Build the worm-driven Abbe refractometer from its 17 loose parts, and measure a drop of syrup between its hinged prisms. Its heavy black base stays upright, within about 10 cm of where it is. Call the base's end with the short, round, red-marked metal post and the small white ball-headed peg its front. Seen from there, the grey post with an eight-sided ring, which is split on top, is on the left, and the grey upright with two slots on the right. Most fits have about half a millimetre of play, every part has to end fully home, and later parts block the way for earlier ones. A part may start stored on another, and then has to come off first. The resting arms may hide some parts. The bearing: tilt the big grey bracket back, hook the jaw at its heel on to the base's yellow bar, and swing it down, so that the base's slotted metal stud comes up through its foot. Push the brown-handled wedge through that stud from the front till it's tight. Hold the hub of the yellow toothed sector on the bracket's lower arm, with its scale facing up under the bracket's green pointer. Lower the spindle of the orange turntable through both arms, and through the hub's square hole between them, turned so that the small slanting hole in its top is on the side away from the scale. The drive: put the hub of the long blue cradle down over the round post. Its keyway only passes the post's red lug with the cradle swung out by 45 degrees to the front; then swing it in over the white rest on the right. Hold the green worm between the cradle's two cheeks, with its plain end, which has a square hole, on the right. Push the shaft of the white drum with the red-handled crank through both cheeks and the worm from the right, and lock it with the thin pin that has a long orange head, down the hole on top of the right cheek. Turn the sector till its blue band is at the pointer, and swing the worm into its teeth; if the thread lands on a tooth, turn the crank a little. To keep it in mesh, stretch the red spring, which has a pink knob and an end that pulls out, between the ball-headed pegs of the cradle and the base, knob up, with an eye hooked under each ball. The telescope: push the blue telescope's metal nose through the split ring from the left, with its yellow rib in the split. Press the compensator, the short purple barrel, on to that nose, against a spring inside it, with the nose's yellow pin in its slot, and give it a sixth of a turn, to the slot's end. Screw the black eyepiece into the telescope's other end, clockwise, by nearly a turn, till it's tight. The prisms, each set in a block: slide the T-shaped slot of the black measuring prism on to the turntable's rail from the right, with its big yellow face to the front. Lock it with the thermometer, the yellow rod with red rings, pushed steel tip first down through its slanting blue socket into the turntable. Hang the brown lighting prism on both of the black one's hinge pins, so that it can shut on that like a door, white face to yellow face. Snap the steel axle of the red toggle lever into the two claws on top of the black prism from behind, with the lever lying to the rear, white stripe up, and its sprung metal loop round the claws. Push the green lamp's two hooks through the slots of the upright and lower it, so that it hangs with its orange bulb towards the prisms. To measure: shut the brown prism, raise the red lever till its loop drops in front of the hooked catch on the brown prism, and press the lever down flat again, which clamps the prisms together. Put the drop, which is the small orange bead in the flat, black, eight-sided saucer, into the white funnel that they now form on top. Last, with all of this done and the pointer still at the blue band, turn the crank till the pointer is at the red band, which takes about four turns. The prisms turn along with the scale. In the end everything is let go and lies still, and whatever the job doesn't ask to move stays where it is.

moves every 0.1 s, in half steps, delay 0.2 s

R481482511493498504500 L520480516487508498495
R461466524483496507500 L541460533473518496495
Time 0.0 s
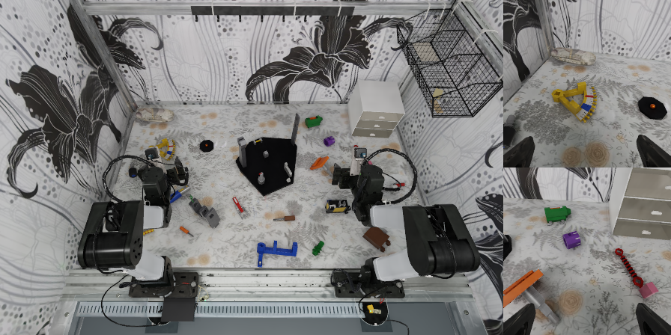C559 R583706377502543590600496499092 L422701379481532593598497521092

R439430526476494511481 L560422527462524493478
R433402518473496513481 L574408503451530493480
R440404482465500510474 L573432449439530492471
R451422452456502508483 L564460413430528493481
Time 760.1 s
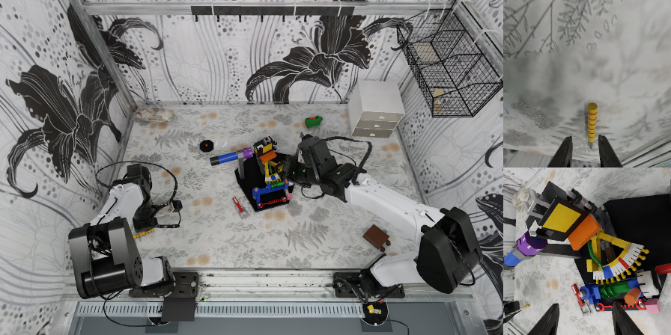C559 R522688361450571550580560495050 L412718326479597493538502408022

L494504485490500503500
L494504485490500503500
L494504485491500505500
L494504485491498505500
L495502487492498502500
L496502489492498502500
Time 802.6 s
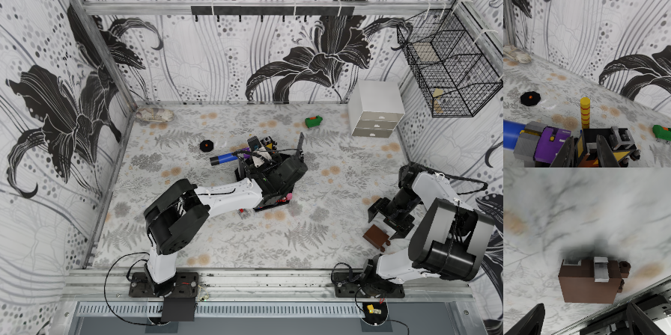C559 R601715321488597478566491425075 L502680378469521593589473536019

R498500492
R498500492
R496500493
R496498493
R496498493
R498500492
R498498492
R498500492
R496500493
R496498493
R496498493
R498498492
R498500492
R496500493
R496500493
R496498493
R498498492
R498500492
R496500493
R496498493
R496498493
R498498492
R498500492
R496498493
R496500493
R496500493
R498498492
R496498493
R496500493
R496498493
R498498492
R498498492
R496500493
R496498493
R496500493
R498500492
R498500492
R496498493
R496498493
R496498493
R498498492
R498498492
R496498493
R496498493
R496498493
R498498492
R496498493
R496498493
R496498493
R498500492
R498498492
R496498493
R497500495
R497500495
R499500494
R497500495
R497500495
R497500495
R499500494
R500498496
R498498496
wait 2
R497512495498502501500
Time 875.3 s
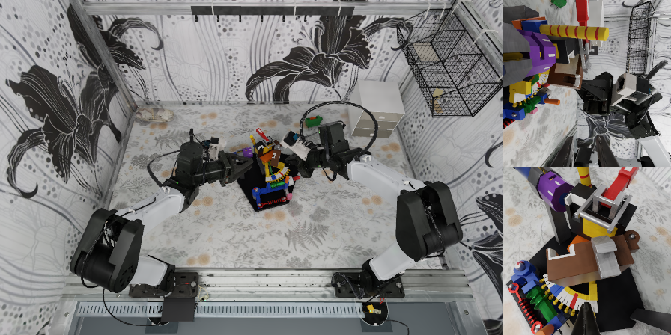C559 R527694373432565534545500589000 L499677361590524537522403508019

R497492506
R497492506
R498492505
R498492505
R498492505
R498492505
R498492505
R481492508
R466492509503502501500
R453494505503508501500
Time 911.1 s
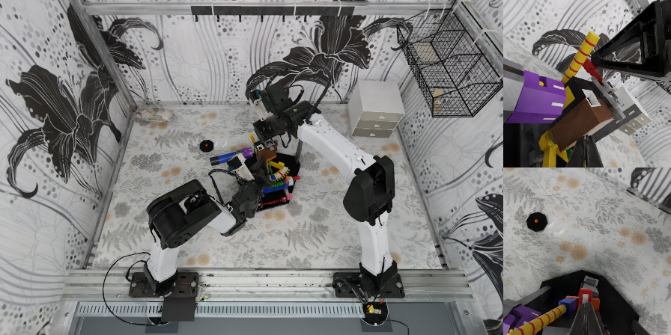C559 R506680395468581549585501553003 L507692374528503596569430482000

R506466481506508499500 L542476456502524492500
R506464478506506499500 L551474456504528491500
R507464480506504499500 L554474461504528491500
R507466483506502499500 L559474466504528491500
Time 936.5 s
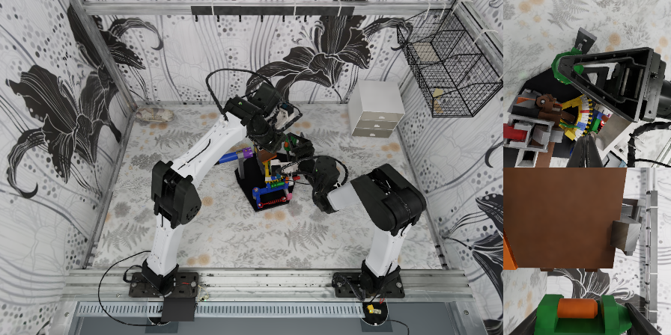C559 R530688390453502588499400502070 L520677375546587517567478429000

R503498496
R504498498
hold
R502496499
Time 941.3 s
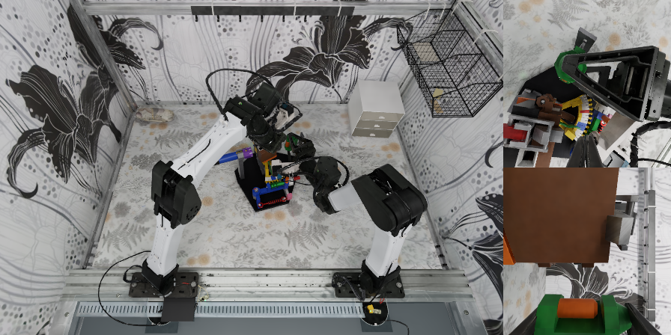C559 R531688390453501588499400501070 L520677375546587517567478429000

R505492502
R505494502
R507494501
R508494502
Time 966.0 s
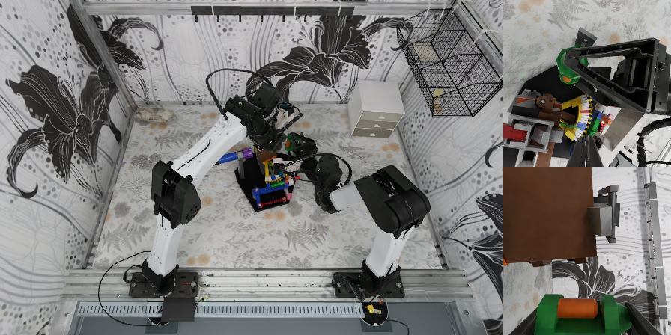C559 R531688390453503588507401507070 L520677375546587517567478429000

R511480503511506499490
R511480503511506499490
R511480503511506499490
R511480503511506499490
R511480503511506499490
R511480503511506499490
R511480503511506499490
R511480503511506499490
R511480503511506499490
R511480503511506499490
R511480503511506499490
R511480503509506500490
R508480502509506500490
R508478502509506500490
R506478503511506499490
R506476503509506500490
R506476503509506500490
R506476503509506500490
R506474503509506500490
R506474503509506500490
R506472503511506499490
R506474503511506499490
R506474503511506499490
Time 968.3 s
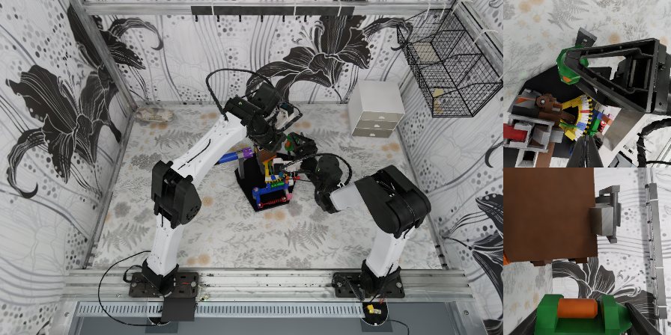C559 R531688390453503588507400507070 L520677375546587517567478429000

R506472503511506499490
R506472503511506499490
R506472503512506500490
R505472504512506500490
R505472504512506500490
R505472504512506500490
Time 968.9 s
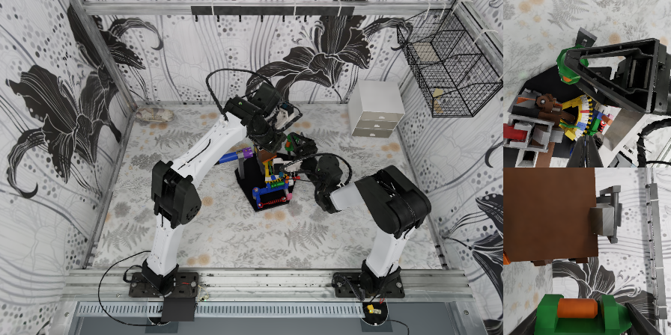C559 R531688390453504588506400507070 L520677375546587517567478429000

R505472504512506500490
R506474503512506500490
R505472504510506501490
R505474504510504501490
R505474504510504501490
R505474504510506501490
R504480503507504501490
R504486503504502500490
R501492502503502501490
R500496500500500500490
hold
R496498500501500497490
R490498499504502495490
R487498498505502493490
R486498499506504490490
R483498498508504489490
R480498497509504491490
R480496497508502493490
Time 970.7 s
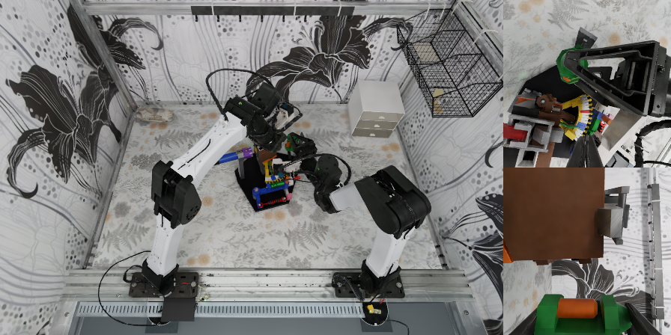C559 R531688390455504589502400506070 L520677375546587517567478429000

R480496497507500496490
R480496497505496497490
R480496497504496500490
R480496497504494500490
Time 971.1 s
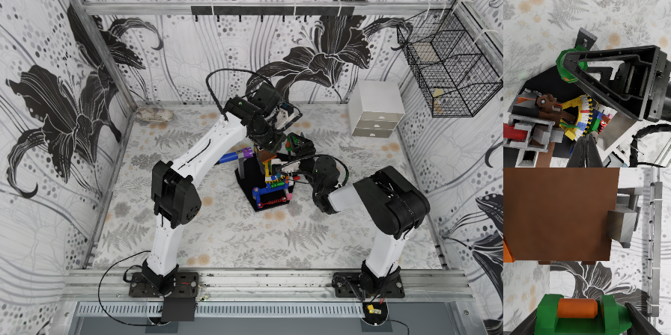C559 R531688390457504590499400504070 L520677375546587517567478429000

R479496495504494500490
R480496497504494500490
R480496497504494500490
R479496495504494500490
R479496495504494500490
R480496497504494500490
R480496497504494500490
R479496495504494500490
R479496495504494500490
R480496497504494500490
R480496497504494500490
R479494495504494500490
R480496497504494500490
R480496497504494500490
R480496497504494500490
R480496497504494500490
R480496497504494500490
R480496497504494500490
R483496498505494502490
R487496498504494500490
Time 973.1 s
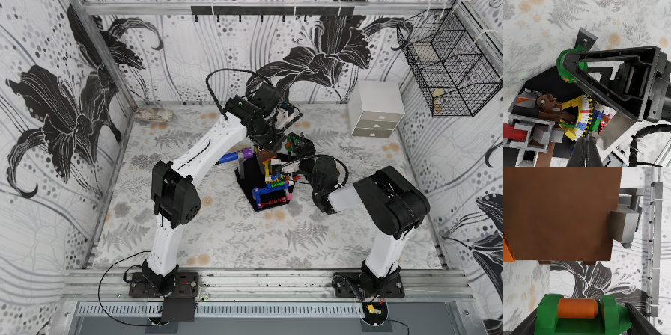C559 R531688390458504591499400504070 L520677375546587517567478429000

R487496498503492501490
R487496498503492501490
R487496498501492502490
R487496498501492502490
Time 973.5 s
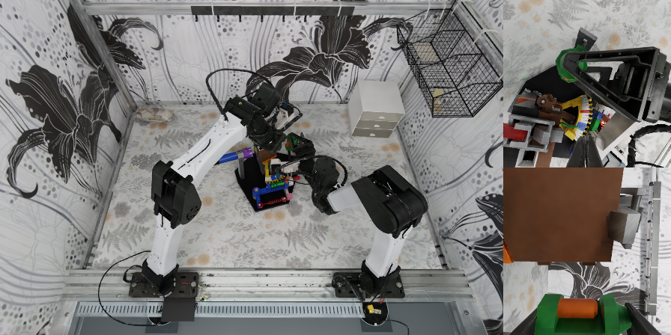C559 R531688390458503591499400503070 L520677375546587517567478429000

R486496496500492500490
R486496496500492500490
R486496496500492500490
R487496498500492500490
R486496496500492500490
R487496498500492500490
R487496498500492500490
R487496498500492500490
R487496498500492500490
R487496498500492500490
R487496498500492500490
R486498496500492500490
R487502493500494500490
R487502493500494500490
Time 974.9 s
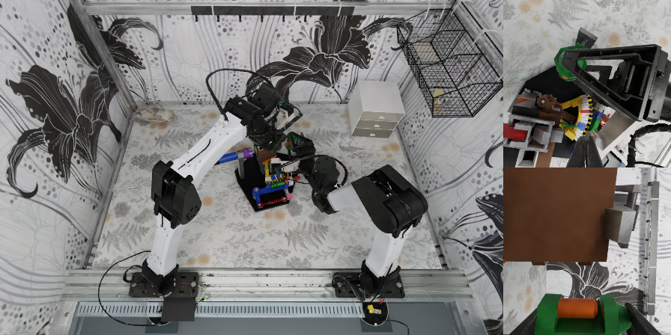C559 R531687391458502591499400502070 L520677375546587517567478429000

R491502496500492500490
R495502496500490500490
R498502496500490500490
R501502497500492500490
R504502498
R506502499
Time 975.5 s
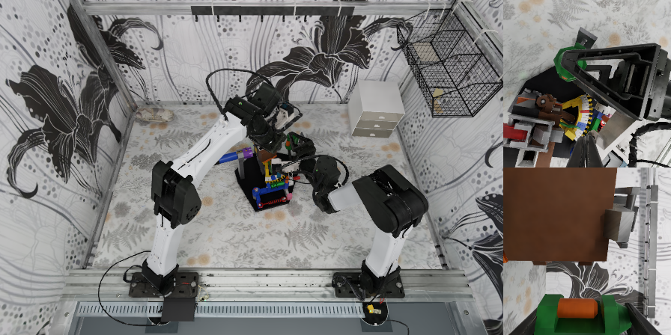C559 R531687391455502589499400502070 L520677375546587517567478429000

R509502500
R512502500
R514502501
R517502502
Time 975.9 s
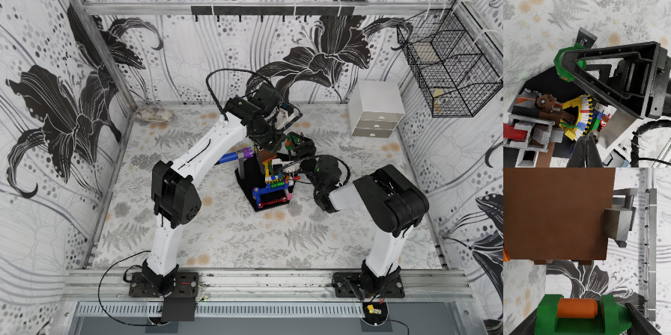C559 R531687391453502588499400502070 L520677375546587517567478429000

R519502501
R520502503
R520502503
R520502503500506500490
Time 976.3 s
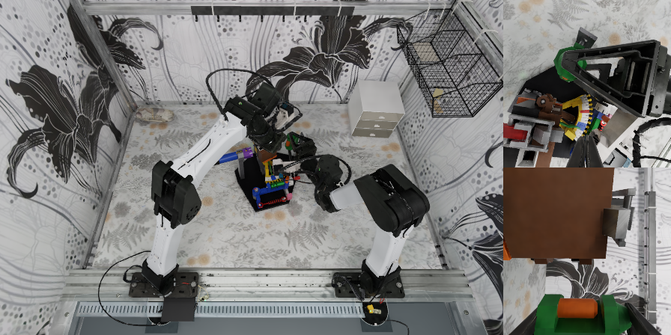C559 R531687391452502587499400502070 L520677375546587517567478429000

R520502503500506500490
R520502503500508500490
R520502503500508500490
R520502503500508500490
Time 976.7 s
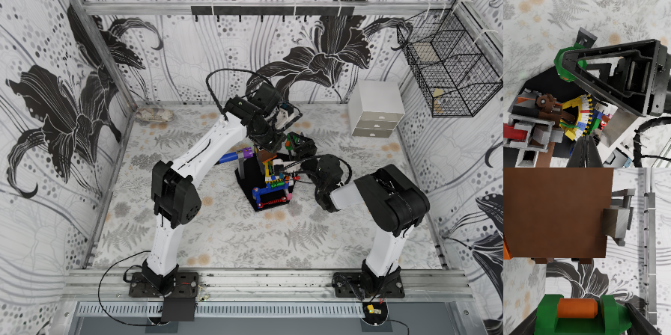C559 R531687390451502587499400502070 L520677375546587517567478429000

R520502503500508500490
R520502503500508500490
R520502503500508500490
R520502503500508500490
R520502503500508500490
R520502503500508500490
R518502504500508500490
R516502505500506500490
R516502505498506501490
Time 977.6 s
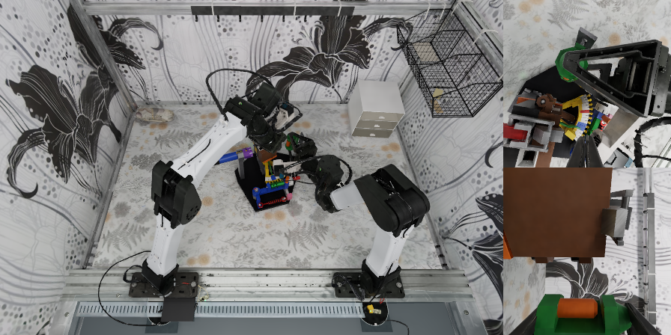C559 R531687390451501587499400501070 L520677375546587517567478429000

hold
hold
hold
hold
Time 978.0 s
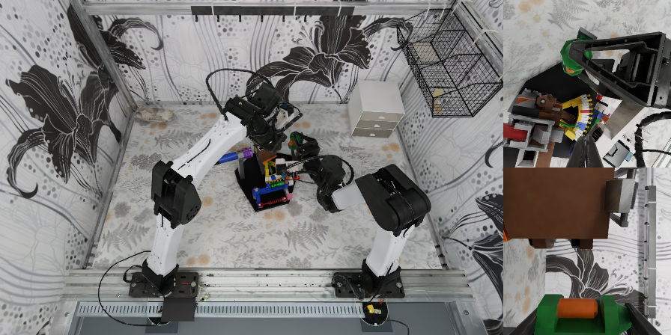C559 R534687391454501589500400501070 L520677375546587517567478429000

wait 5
R498504501
R500506500
R498508501
R498510501
R498512501
R498514501
R498516501
R498518501
R498520501
R498520501
R498520501
R498520501
R498520501
R498520501
R498520501
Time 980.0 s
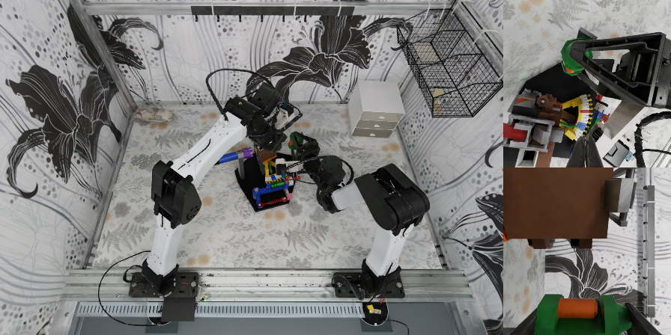C559 R534687391454500589500400500070 L520677375546587517567478429000

R498520501495500498490
R498520501494500497490
R498520501494500497490
R498520501494500497490
R498520501494500497490
R498520501494500497490
R498520501495500498490
R498520501495500498490
R498518501495500498490
R498518501494500497490
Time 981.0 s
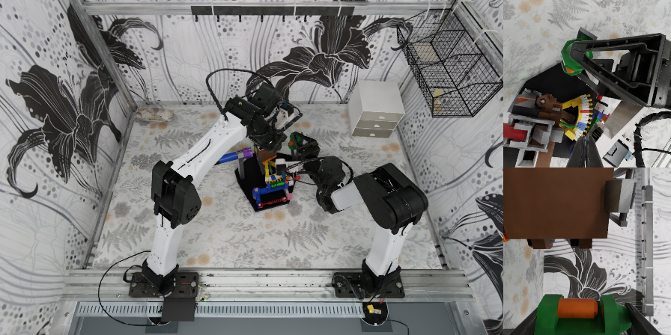C559 R534687391454499589501400499070 L520677375546587517567478429000

R498520501494500497490
R501520502495496496490
R502518504495494496490
R504520503494494494490
R506520503496494493490
R505522504496494493490
R505522504494496494490
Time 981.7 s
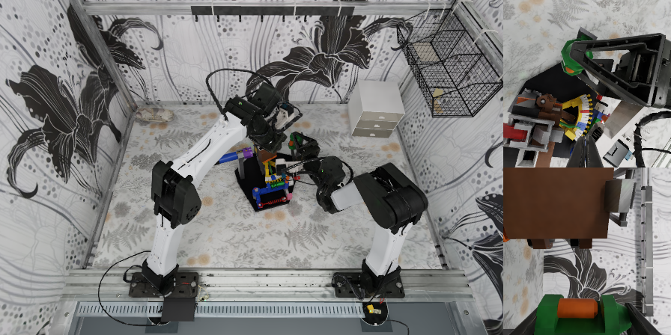C559 R534687391453499588501400499070 L520677375546587517567478429000

R501524502494496494490
R498524501495496496490
R498526501495496496490
R496526500494496497490
R496526500494496497490
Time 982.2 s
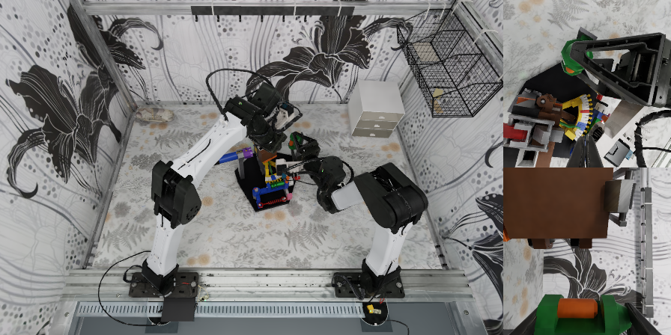C559 R534687391453498588501400499070 L520677375546587517567478429000

R496526500493496495490
R496526500493496495490
R496526500493496495490
R496526500493496495490
R496526500493496495490
R496526500493496495490
R496526500493496495490
R496526500493496495490
R496526500493496495490
R496526500493496495490
R496526500493496495490
R496526500493496495490
R496526500493496495490
R496526500493496495490
R497520499494496494490
R498514501496496493490
R501508502495496491490
R503502501497496490490
R504502503497496490490
R505502502498496488490
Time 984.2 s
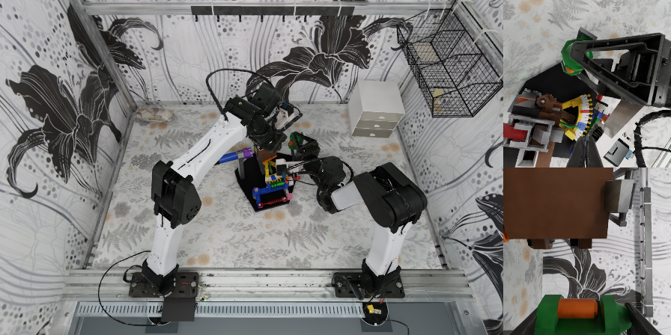C559 R534687391453498588501400499070 L520677375546587517567478429000

R504502503497496490490
R504502503497498490490
R505502502497498490490
R505502502497498490490
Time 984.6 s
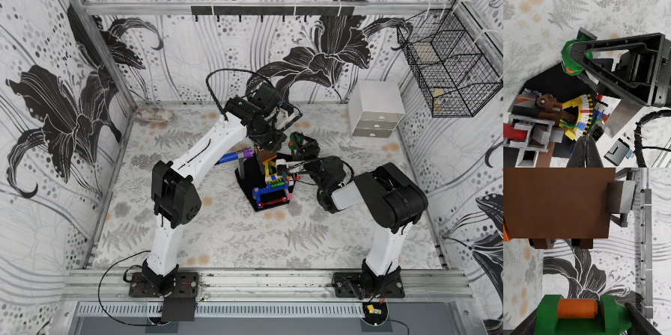C559 R534688391452499588500400498070 L520677375546587517567478429000

R505502502498498492490
R506500503498498492490
R506500503496498493490
R506500503496498493490
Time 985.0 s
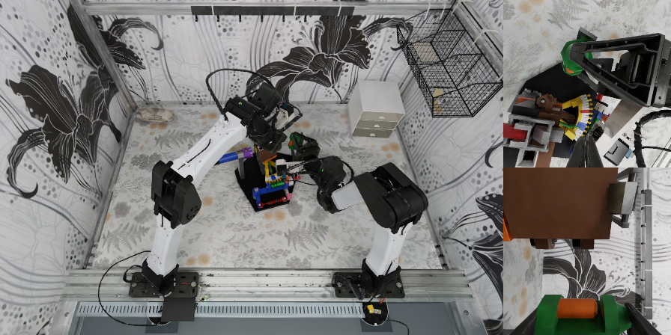C559 R533688391452499588499400498070 L520677375546587517567478429000

R505500502496498493490
R506500503496498493490
R506500503496498493490
R506500503497498495490
R506496503
R506494503
R506494503
R504500503
R504504503
R501508502497500499514
R501510502497500499505
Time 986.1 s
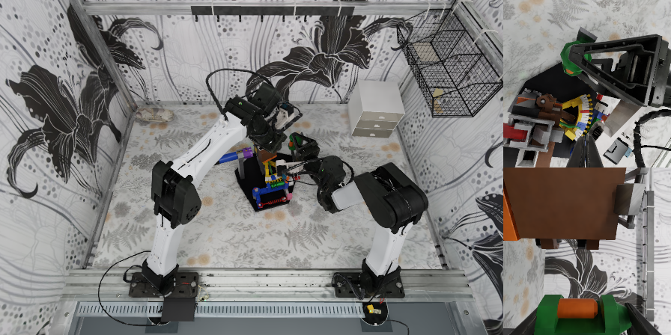C559 R533688391451500587498400499070 L520677375546587517567478429000

R501512502
R488510495500492500500
R488508495500492500500
R488510495499492498500
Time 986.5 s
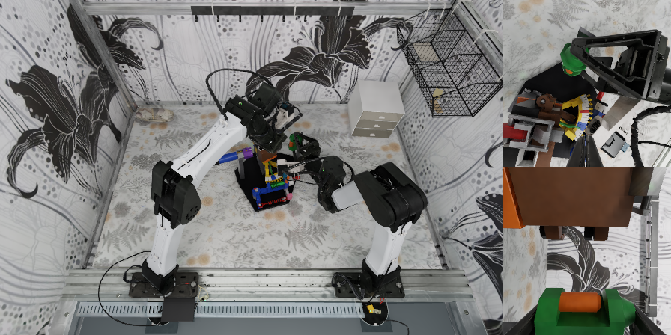C559 R535690392454501589498400500075 L520677375546587517567478429000

R488510495499492498500
R488510495498492496500
R488510495498492496500
R488510495498494496500
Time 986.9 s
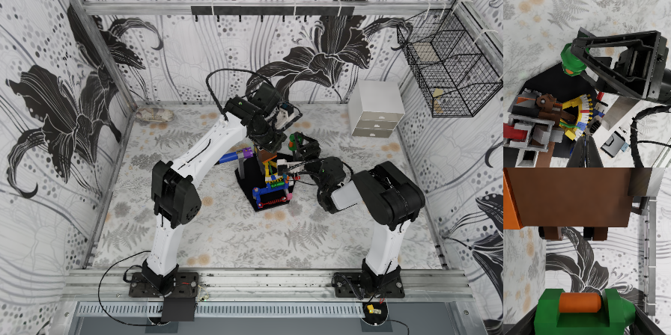C559 R535690392454499589499400499075 L520677375546587517567478429000

R488510495498494496500
R488510495498494496500
R488510495495492496500
R488510495495494496500
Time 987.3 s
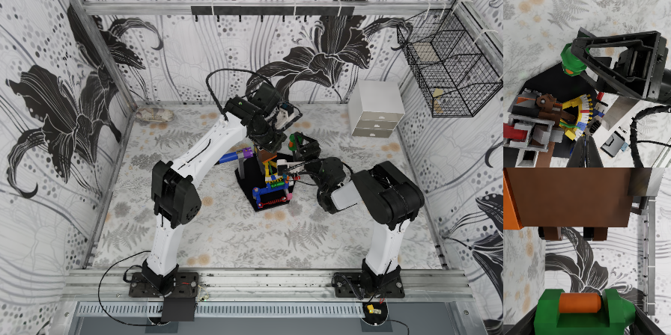C559 R535690392454499589500400499075 L520677375546587517567478429000

R488510495495494496500
R488510495495494496500
R488510495495492496500
R488510495495492496500
R488510495495494496500
R488510495495494496500
R488510495495494496500
R480504493497492499511
R472496490500492500511
R472494490500492500506
R475490491503492501500
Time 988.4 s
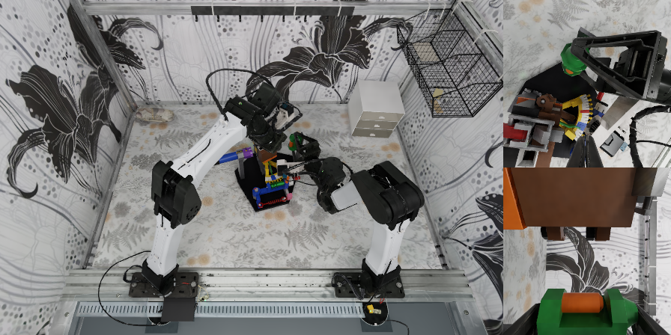C559 R535691392455500589499400500085 L520677375546587517567478429000

R488488482503492501500
R496486472503490501500
R502488462503490501500
R499488453503488501500
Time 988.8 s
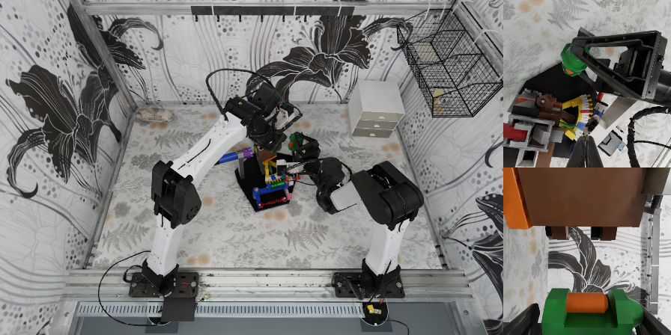C559 R536691391456501590499400500085 L520677375546587517567478429000

R496488455503486501500
R490486457504486503500
R485468465509484504500
R480456472513484507500
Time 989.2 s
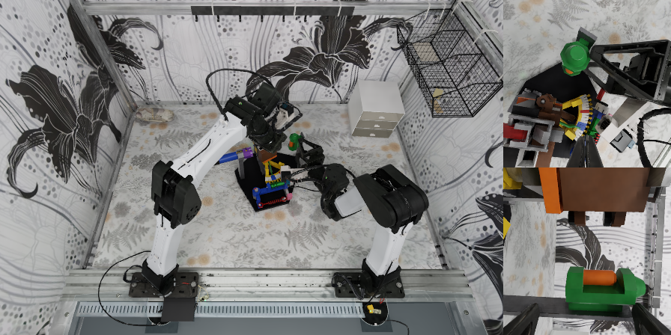C559 R540695386458506590497400505085 L520677375546587517567478429000

R479454475513484507500
R478454473515484506500
R479454470515484508500
R481454469515484508500
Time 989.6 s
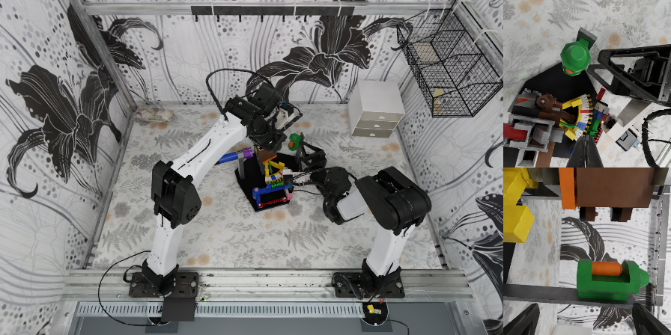C559 R541695384458507591496400506085 L520677375546587517567478429000

R479454475515482508500
R477454478513484507500
R474454482513482507500
R470454482513482507500
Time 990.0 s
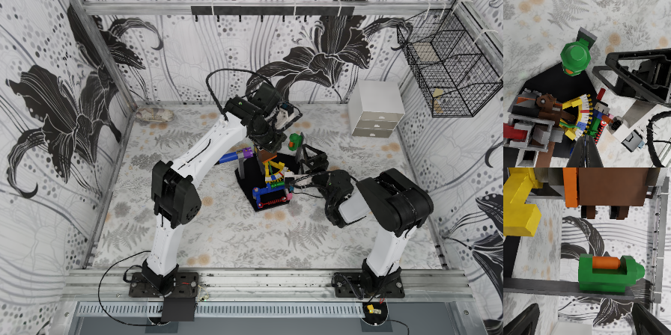C559 R542695382459506591496400505085 L520677375546587517567478429000

R470460482513482507500
R470462482512482505500
R471462484512482505500
R471462484512482505500
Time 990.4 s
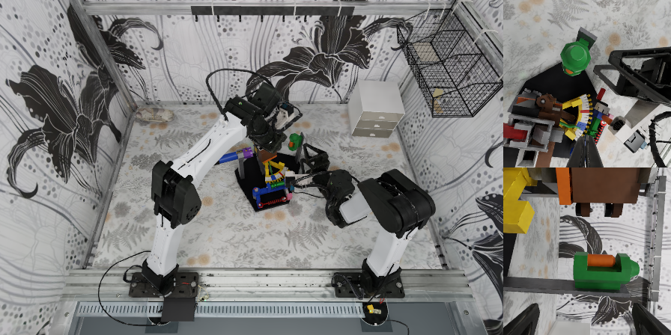C559 R543694382459505591497400504085 L520677375546587517567478429000

R471462484512482505500
R471462484512482505500
R471462484512482505500
R472466486510484506500
R477474487509486504500
R484486491505490504500
R486492492504492503500
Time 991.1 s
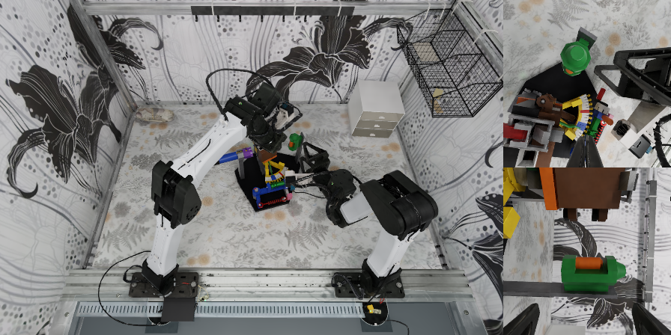C559 R541690382456501590498400500085 L520677375546587517567478429000

R487494493501492502500
R487496493501492502500
R487498493501492502500
R490498494501494502500
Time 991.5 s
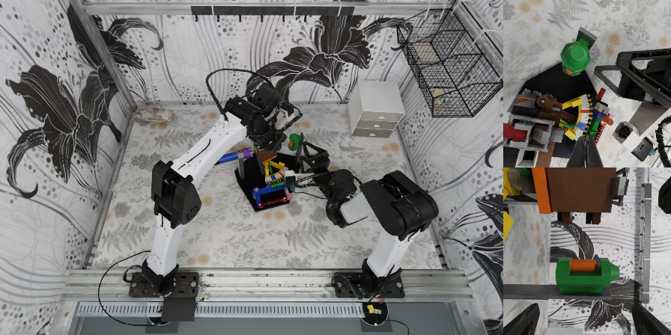C559 R541690381455500589499400499085 L520677375546587517567478429000

R490498494501494502500
R490498494501494502500
R490498494
R490498494
R490500494
R490500494
R491500496
R491502496
